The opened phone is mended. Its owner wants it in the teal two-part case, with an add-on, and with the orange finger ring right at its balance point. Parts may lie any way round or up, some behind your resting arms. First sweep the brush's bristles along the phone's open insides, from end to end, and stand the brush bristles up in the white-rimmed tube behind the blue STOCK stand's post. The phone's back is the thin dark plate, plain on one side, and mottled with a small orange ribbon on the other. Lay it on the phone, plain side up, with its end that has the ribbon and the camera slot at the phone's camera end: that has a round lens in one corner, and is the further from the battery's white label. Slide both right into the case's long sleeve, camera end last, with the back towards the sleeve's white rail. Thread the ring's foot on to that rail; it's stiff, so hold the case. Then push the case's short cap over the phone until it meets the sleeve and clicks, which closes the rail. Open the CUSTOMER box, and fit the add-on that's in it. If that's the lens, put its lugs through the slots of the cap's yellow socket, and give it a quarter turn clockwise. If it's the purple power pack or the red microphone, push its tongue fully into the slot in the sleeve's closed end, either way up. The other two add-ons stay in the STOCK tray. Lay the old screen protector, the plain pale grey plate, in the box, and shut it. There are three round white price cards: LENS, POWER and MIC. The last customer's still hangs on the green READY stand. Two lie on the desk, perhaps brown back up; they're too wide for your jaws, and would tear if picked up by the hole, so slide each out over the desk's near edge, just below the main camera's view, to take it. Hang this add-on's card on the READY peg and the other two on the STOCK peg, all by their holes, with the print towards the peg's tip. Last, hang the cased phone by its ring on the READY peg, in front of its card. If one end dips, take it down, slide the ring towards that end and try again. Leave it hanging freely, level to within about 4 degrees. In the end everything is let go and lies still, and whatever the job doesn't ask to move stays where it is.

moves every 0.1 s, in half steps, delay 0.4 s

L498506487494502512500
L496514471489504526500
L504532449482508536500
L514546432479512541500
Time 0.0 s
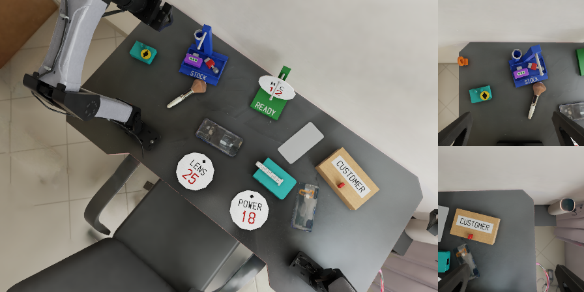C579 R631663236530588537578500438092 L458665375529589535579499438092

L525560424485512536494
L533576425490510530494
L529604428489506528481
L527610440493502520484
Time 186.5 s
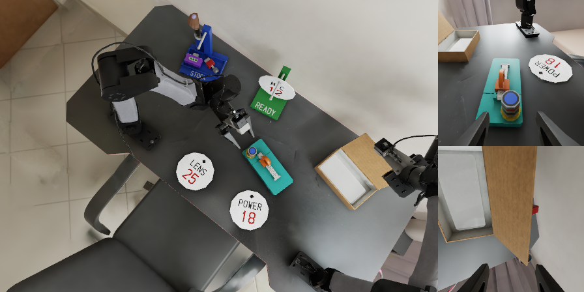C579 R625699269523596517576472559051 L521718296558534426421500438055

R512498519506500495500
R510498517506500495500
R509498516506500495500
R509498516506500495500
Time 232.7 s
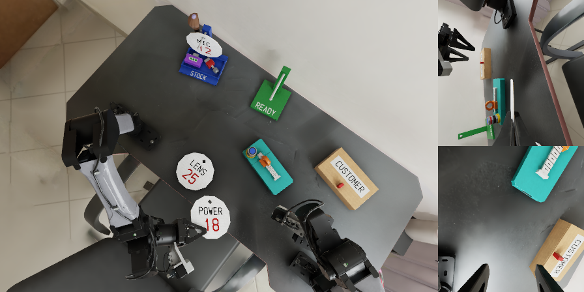C579 R560707237506595530538470587050 L487710230587549503455583468002

L430454676451420552498
L430460673449416549498
L429468669448416547498
L428482664449416546498
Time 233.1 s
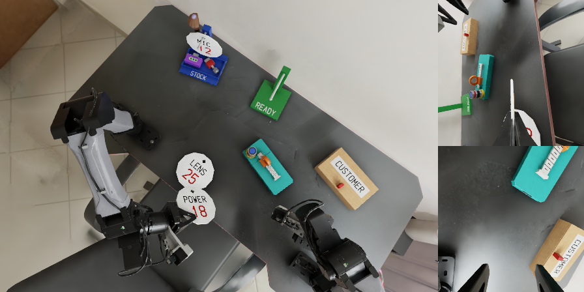C579 R560707237506595530538470587050 L479702243573568508450560437002

L428490660451416547498
L429496651449418546498
L428498644448418544498
L437508605468444534498
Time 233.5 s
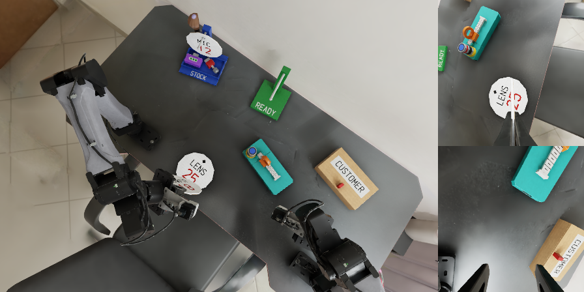C579 R560707237506595530538470587050 L473694262553585504473522406002

L445514564488472527498
L454522532502492523498
L463522528508496517498
L468520531511498514498
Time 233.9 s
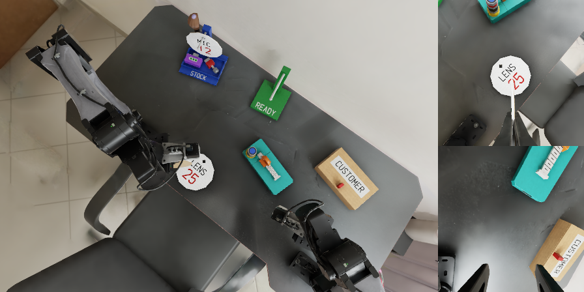C579 R560707237506595530538470587050 L469690280540592495509491401002

L471520532511498512498
L476514528510498510498
L482508523506498505498
L489500516
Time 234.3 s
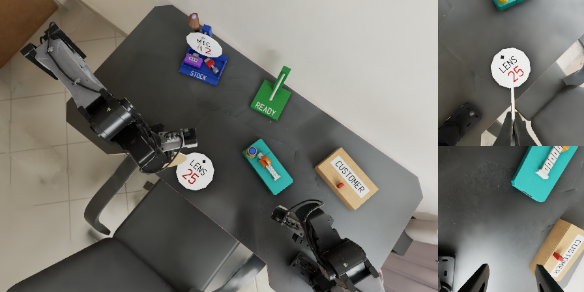C579 R560707237506595530538470587050 L466690282534594491516485403002

L494498509
L499498506
hold
hold
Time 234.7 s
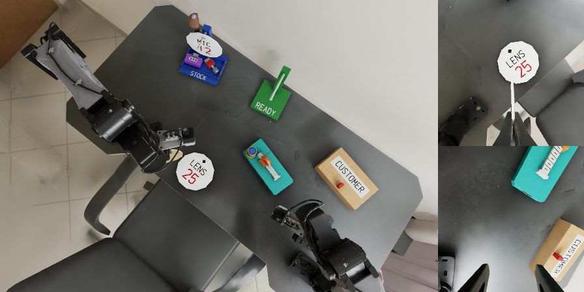C579 R560707237506595530538470587050 L463692285530595495517489402002

hold
hold
hold
L496498528485480504498
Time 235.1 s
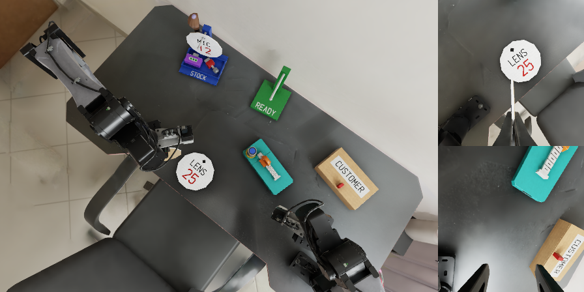C579 R560707237506595530538470587050 L462692286530595495518490402002

L491496554468460511498
L484494565458450514498
L477494555454454515498
L473500538456466515498
L476504528456472515498
L481506522456476515498
L486508518456478515498
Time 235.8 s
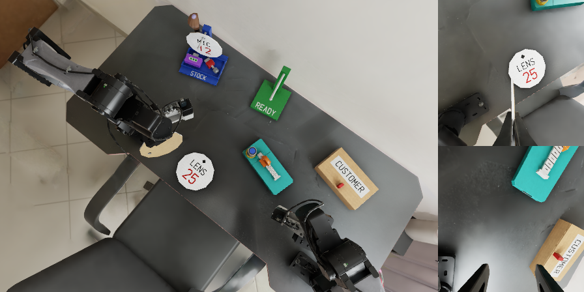C579 R560707237506595530538470587050 L463691299531595489548475416002

L492504519454478512498
L494502519453476508498
L499504528449472506498
L504504535447468503498
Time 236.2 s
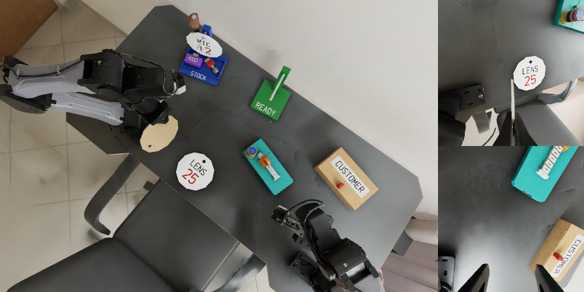C579 R560707237506595530538470587050 L460692309529594481571465439002

L507508550442458499498
L513510560438450497498
L519520578437442493498
L525524589439436489498
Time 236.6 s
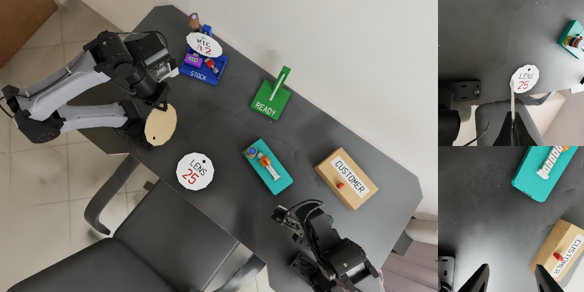C579 R560707237506595530538470587050 L459693318530591472585461464002

L525528594440432487498
L531528602445430484498
L534532605446428485498
L536534608446426485498
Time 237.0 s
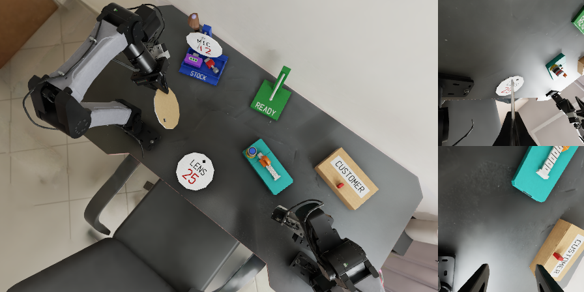C579 R560707237506595530538470587050 L459698333539583459592461508002

L536532601451430485498
L535530596454434485498
L533530583456440485498
L529530576459446486498
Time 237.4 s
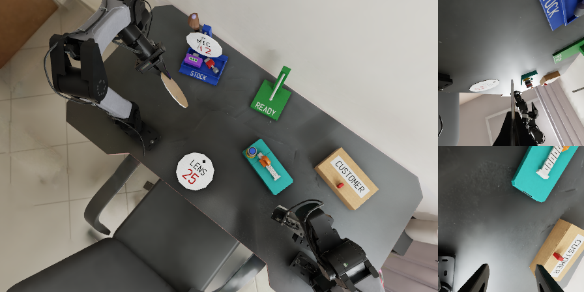C579 R560707237506595530538470587050 L459706347555569453580470551002

L529524571463452488498
L526522568466456488498
L531512562473468488498
L534504555480478490498
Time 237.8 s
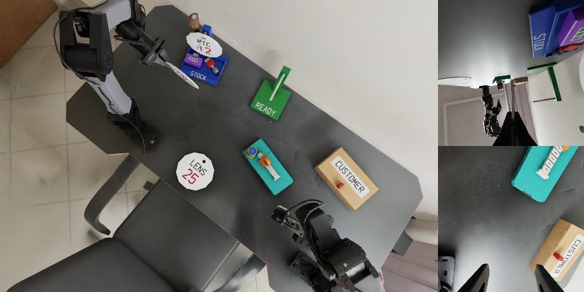C579 R560707237506595530538470587050 L461715360572556459557487581002

L534496552486486491498
L532492546490490490498
L524494532490492490498
L519496518492494489498
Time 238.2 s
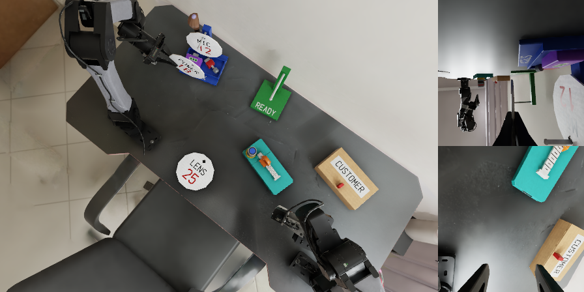C579 R560707237506595530538470587050 L463719367578551464543498590002

L517494510493494490498
L517494510493496490498
L516494508493496490498
L516494508493496490498
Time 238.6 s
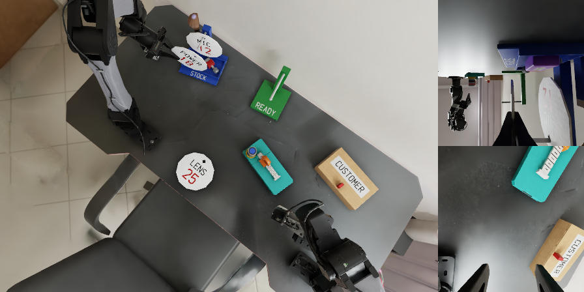C579 R560707237506595530538470587050 L464720371579550466540499592002

L516494508493496490498
L515494506494496492498
L512492506495498494498
L508494501
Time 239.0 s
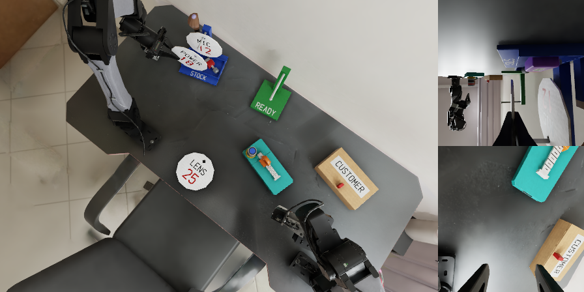C579 R560707237506595530538470587050 L465720372580550466540499592002

L503496500
L499498496
L499500496
L499500496
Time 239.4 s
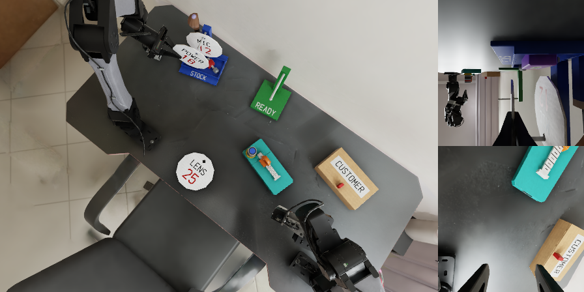C579 R560707237506595530538470587050 L466719373582546467538499592002

L499500496
L499498496
L499498496
hold
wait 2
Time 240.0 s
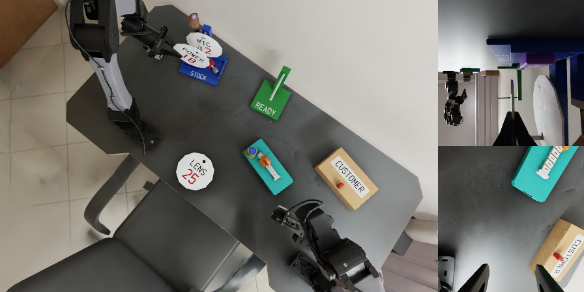C579 R560707237506595530538470587050 L466719373583545466538500593002

hold
L502500506
L505500514502500499498
L508500517
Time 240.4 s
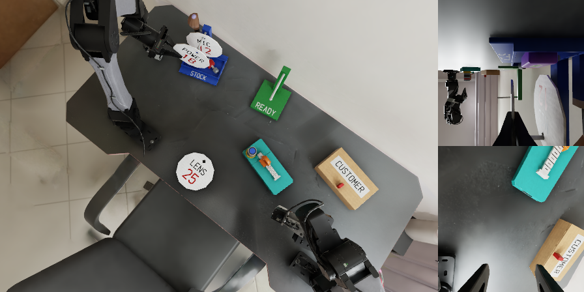C579 R560707237506595530538470587050 L467719373582545466538501593002

L506502515
L507500512
L505500514
L504500509
L502500506
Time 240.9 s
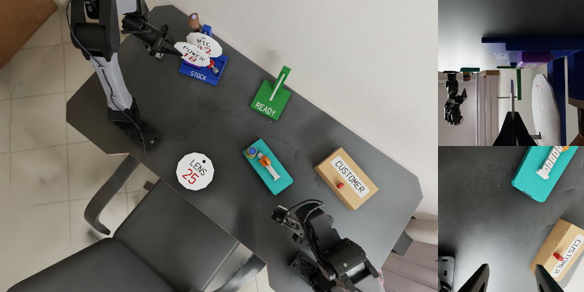C579 R560707237506595530538470587050 L467719375582545466539499592002

hold
hold
L506500508
L510498517499500498498
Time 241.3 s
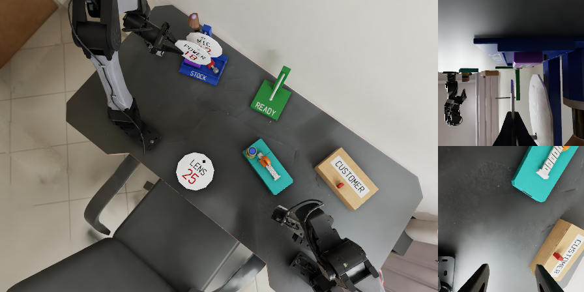C579 R560707237506595530538470587050 L468719376582546466539499592002

L514500525
L514500529
L509500518
L504500509
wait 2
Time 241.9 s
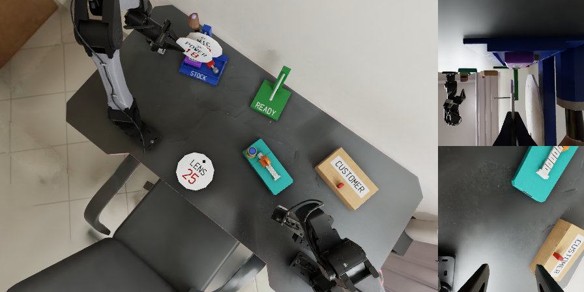C579 R560707237506595530538470587050 L469719379582546465539499592002

hold
L500500500499498498514
L500502500499498498507
L500502500499500498511
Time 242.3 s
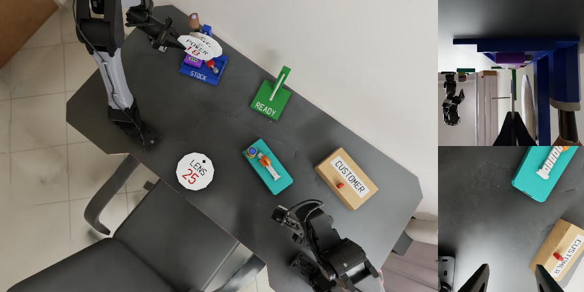C579 R560707237506595530538470587050 L470719381582545465539499592002

hold
L500504500500500500505
hold
L473490500498502504500
L446482501496504508500
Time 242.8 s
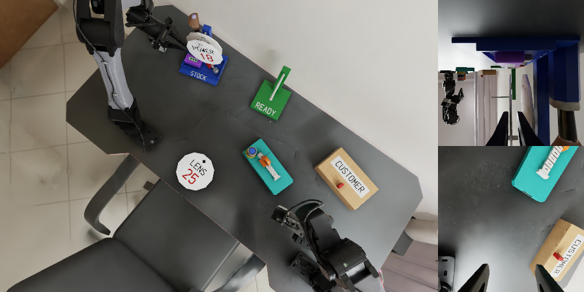C579 R560707237506595530538470587050 L470719381583544465539500592015

L434474505496504508500
L426476508498504507500
L431478502498510507500
L434480499498512507500
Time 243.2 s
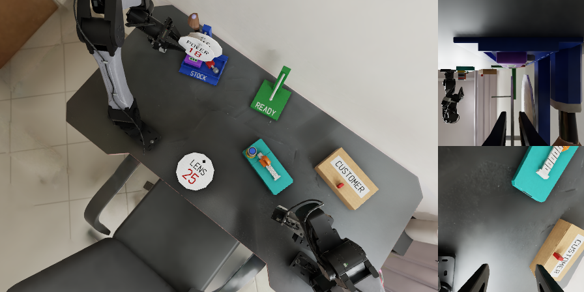C579 R560707237506595530538470587050 L469717381583544465539501592015

L438490467513530508500
L440494430522546506500
L449494383530572503505
L455488351536590501505
